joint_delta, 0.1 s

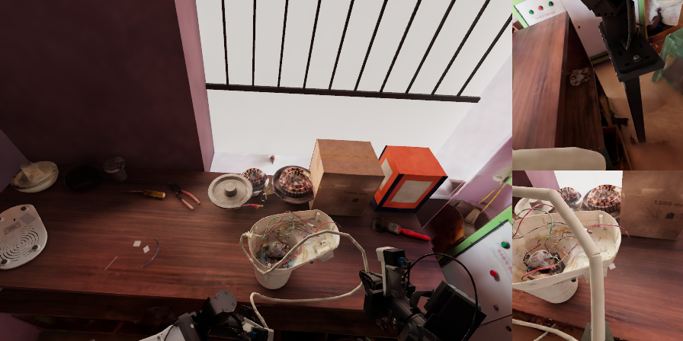R joints -42 31 65 -81 -45 -31, 151 -223 320, 83 22 -52, 19 -98 -10, 6. L joints -53 54 5 19 34 37, 78 -10 98, -2 -91 -41, -94 15 -30, 7. Camera -77 49 907, 69 -2 -72, 1 -100 3

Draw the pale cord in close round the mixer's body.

R713411332608783622494 L429336620284316297493
